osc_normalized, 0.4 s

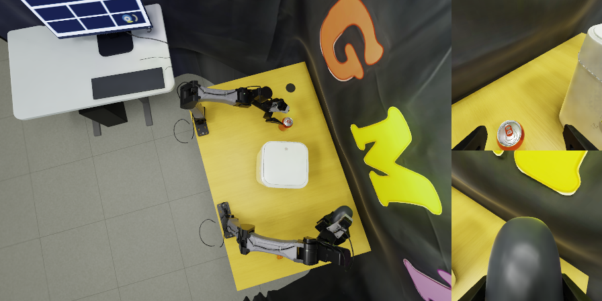R 460 -369 374, 81 34 -49, 50 -83 25, 64. L 420 135 241, 72 -61 -34, -65 -76 -2, 73. Camera 59 -96 1330, 3 13 -99, 96 -27 0

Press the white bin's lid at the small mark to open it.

[0.000, 0.000, 0.000, 0.000, 0.000, 0.000, -0.24, -0.149, -0.370, 0.537, 0.063, 0.030, -0.047, -0.10]
